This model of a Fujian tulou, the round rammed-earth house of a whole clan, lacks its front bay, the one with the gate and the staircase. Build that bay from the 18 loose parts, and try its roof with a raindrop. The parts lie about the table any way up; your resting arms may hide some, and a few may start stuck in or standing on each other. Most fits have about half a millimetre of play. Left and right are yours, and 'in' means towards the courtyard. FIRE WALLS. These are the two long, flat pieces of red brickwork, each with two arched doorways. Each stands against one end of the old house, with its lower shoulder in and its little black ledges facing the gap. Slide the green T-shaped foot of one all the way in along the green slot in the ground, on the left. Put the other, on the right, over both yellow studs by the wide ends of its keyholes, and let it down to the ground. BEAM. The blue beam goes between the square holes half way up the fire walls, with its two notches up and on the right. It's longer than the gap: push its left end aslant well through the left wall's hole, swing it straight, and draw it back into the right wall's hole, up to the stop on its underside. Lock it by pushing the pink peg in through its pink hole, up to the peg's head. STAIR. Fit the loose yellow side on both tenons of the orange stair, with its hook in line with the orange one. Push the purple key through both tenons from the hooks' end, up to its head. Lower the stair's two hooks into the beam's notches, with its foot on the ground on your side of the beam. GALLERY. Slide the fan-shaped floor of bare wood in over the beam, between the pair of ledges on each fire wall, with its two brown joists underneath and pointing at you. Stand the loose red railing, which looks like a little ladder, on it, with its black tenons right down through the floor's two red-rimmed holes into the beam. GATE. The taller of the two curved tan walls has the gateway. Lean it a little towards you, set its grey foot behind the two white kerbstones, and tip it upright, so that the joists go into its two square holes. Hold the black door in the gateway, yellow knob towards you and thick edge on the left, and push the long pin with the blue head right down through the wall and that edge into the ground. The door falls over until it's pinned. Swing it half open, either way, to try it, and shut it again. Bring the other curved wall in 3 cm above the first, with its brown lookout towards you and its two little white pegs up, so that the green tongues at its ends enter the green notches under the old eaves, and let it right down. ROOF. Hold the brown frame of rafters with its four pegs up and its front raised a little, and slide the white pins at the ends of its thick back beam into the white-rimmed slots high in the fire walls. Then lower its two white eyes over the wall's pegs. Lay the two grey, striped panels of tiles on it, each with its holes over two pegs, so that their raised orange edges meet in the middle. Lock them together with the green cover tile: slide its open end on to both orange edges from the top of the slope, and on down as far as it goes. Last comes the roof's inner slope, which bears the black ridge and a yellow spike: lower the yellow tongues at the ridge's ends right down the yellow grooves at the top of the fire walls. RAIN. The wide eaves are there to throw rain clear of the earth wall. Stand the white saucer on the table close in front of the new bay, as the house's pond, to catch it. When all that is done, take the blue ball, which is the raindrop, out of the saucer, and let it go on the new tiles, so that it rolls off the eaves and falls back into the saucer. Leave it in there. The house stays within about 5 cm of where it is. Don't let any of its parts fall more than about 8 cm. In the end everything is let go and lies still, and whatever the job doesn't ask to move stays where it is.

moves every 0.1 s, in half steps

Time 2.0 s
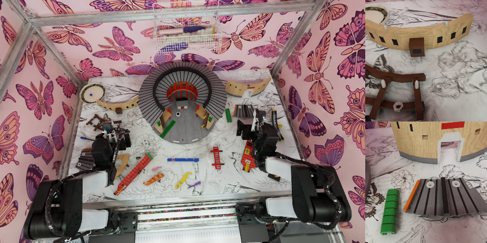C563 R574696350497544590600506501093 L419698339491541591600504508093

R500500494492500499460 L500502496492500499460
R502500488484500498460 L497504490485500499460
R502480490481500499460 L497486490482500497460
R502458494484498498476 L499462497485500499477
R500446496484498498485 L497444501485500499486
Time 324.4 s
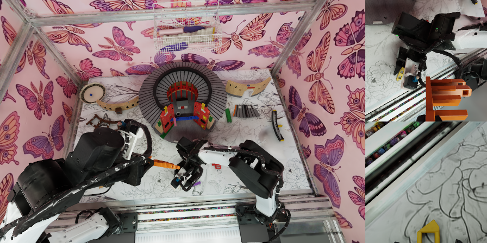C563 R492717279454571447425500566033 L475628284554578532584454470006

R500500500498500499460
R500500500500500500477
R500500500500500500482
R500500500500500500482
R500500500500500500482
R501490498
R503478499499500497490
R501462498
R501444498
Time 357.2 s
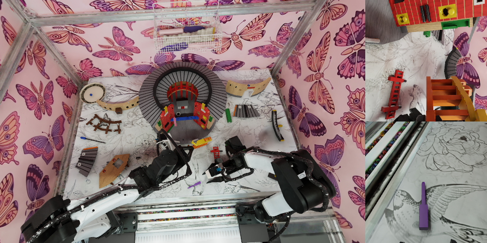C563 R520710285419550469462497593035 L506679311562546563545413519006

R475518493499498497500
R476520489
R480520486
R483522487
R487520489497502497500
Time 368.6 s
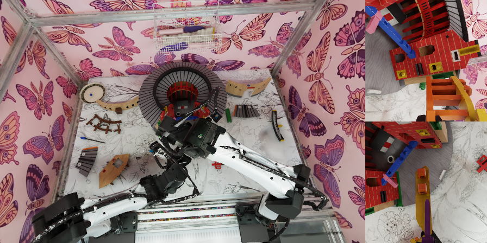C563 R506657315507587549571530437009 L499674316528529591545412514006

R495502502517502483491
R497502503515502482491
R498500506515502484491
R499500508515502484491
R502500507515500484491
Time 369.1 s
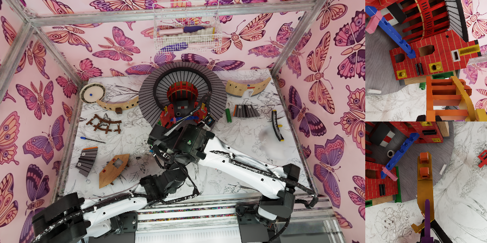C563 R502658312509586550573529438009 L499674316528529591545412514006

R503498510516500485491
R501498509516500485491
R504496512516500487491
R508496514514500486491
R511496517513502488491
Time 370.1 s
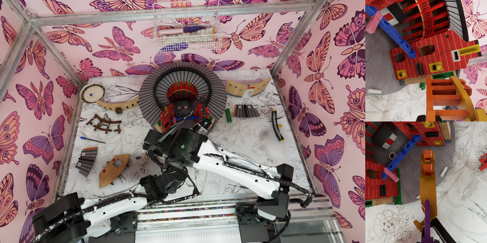C563 R501659312512583554574529439009 L499674316528529591545412514006

R508496507507500494491
R507498505504500495491
hold
hold
hold
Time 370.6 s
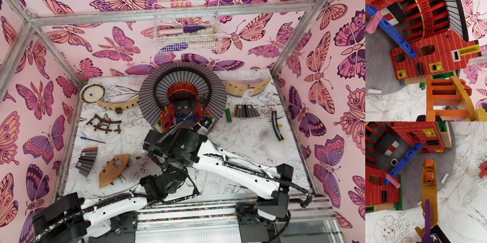C563 R502658313514581557575529440009 L499674316528529591545412514006

hold
R499504497
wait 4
R504506506
R510510512
R508506512
R506502513
R507496515502502507491
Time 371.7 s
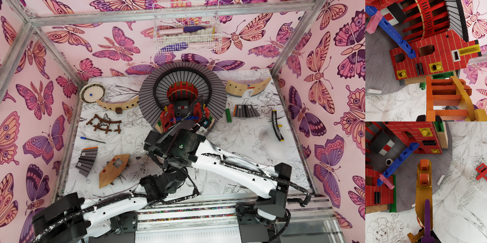C563 R503661313517581556576525440009 L499674316528529591545412514006

R506494513502502507491
R504490512503502510491
R500488511503500510491
R503490510503500510491
R501488509503500510491 L499496502
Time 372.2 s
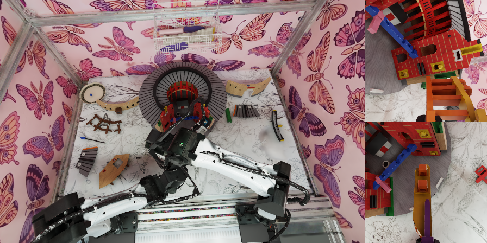C563 R504663314518581555576524440009 L499674315528530591546413515006

R501488509503502510491 L501494503
R501486509503502510491 L501494503
R501486509503502510491 L501494503
R501486509503500510491 L501494503
R501488509503500510491 L501494503
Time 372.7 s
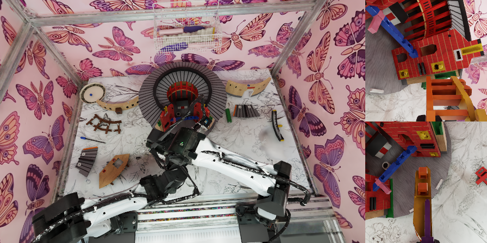C563 R504664315518581555576524440009 L499674315528530591546413515006

R502486507503500510491 L502494501
R500486506502502511491 L501494503
R499484504502502511491 L499494502
R499484504502502511491 L499494502
R499484504502502511491 L502494501
R499484504502502511491 L502494501
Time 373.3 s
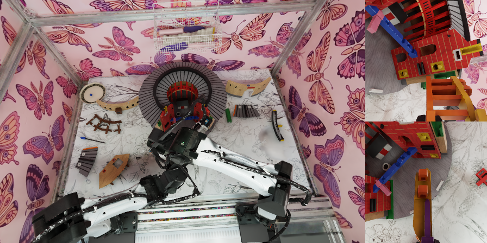C563 R505663316518581556576525440009 L499674316528530591546412515006

R497486503500500511491
R497492501499500508491
R496496500 L498504499
R496500499 L497506497
R499502497 L497506497
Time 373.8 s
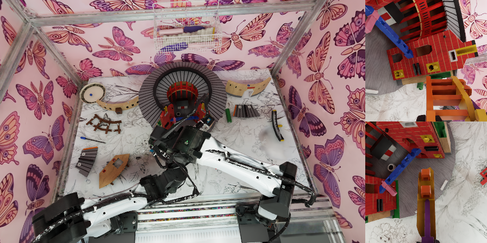C563 R505662316515581556575528440009 L499673316529528592544411514006

L496506499
L496506499
L496506499
L498504499
L498504499
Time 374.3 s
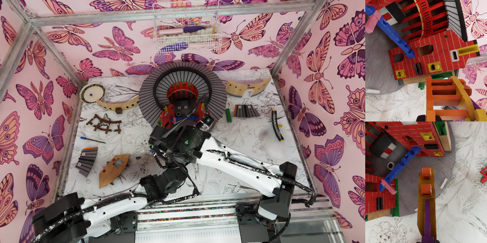C563 R504662316514582556575528440009 L499673316528529591545412514006

hold
hold
R500500500
R498500499
hold
R498498499
hold
R500498500503500499491
R499496502
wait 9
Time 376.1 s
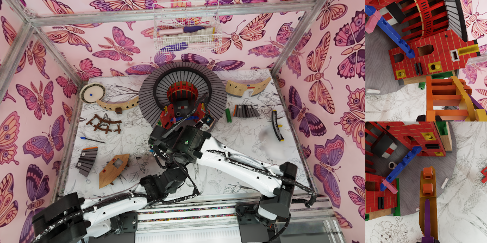C563 R504662316514582556575529440009 L499673316528529591545412514006

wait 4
R502504501
R504504501
R503504503
R505506504499502497491
R505506504
R506506507
R506506507
R506506507
R504506506
R504506508
R505508508
R505508508
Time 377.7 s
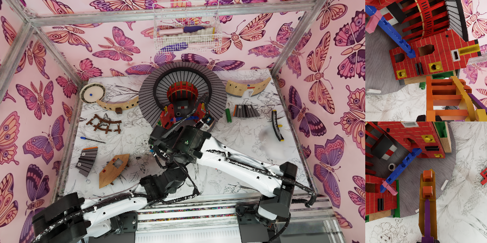C563 R505661317514581557575528440009 L499674316528529591545412514006

R507510511501502498491
R507512511
R506512513503502497491
R508516514
R507514511
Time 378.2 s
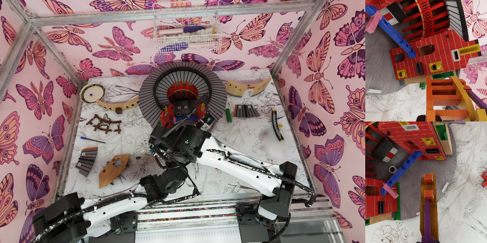C563 R505662317515580557574529440009 L499674316528530591546412514006

R507512509
R507510509
R507510509
R507510509
R507510509
R508508507 L502496501
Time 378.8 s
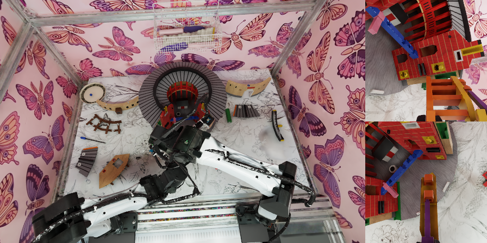C563 R504663318515580558575529440009 L498675316528530591546413515006

R510506508 L503494499
R511504506 L504492500
R511502506 L504490500
R511500506 L504488500
R511498506 L504488500504500495495
R511498506 L504488501
R511498506 L504488501
R510498508 L504488501
R511498506 L504488501
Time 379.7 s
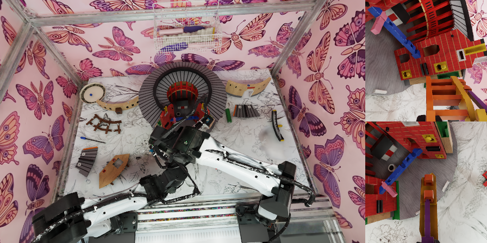C563 R504663317515581557575529441009 L498675316527531591548413515006

R511498506 L504488501
R506500502500502500491 L504490501
R501500498 L504490501
R500502496497500501491 L504490501
R498502495497502503491 L504492501
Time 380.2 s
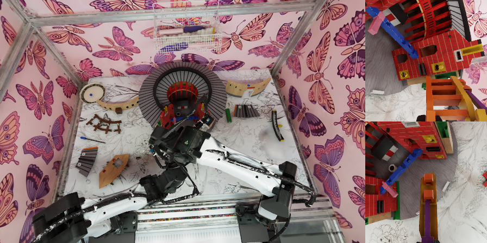C563 R505663318515580558575529440009 L499674316528529591546412514006

R496500492 L502494501
R489502485493498508491
R486502480492498510491 L497506501
R484502479492498510491 L497506501
R485502482493498508491 L497506501
R484502481493498508491 L497504501
R485502482492498510491 L498504499
R485502482493498508491 L497504501
R485502482493498508491 L498504499
R485502482493498508491 L498504499
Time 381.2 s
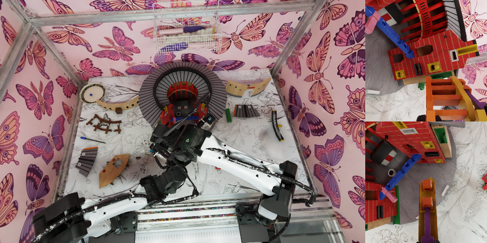C563 R506663319516580558574529439009 L499673316528528592545412513006

R489500485493498508491 L497504501
R490500488493498506491
R492498488496498505491
R492498488496498505491
R492498488496498505491
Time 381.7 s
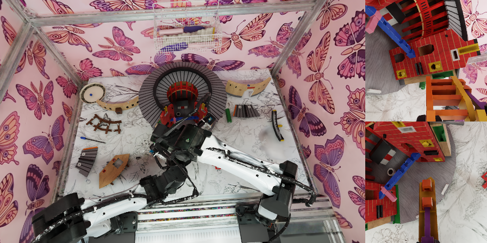C563 R506663319516581557573529438009 L499674315528529591546412514006

R491498490
R491496490
R493496491
R493498491
R492498493
R492498493
R492498493
R492500493
R492500493
R492500493
R492500493
R492500493
R494500493499496502491
R496500494500496500491
R496500492
R498500493
R498500493
R498500493
R496502492
R496502492 L502504501
R496502494 L502504501
R498502495 L501504503
R498504495501498498491 L501504503
R499506497503498497491 L502504501
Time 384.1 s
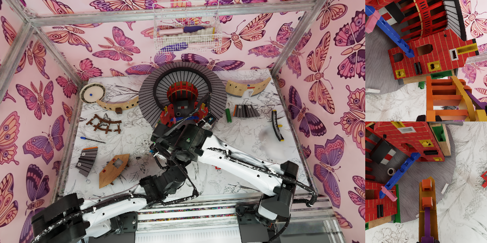C563 R506663318515581557573530438009 L499673315529529591545412513006

R498506499 L502504501
R500508500504498495491 L501504503
R499508502507500494491 L501504503
R500508504507500494491
R500508504507500494491
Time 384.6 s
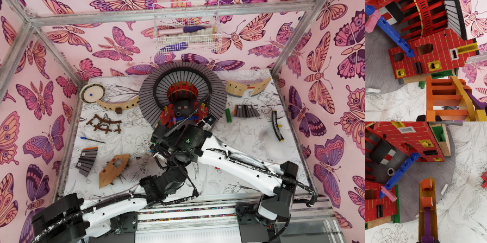C563 R506663318516581557573530439009 L499673315529529591545412513006

R502510507507500494491 L501504503
R502510507507502492491
R505510510509502493491
R514512525512506490491 L504496501
R521510536514508486491 L504492500
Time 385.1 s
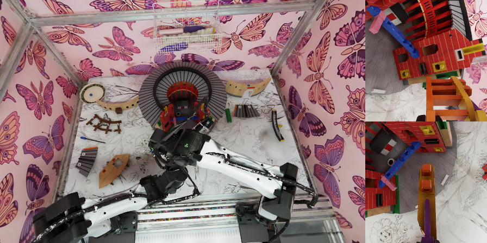C563 R503664315512582556574530440009 L498675315528530591547413515006

R526510540514510486491 L504490500
R527510542514510486491 L504490500
R528512545514510486491 L504490500
R530512545514510486491 L504490500
R531514548514510486491 L504490500
R531516548514508486491 L502492501
R534518551515508484491 L502490501
R535518554515508484491 L502492501
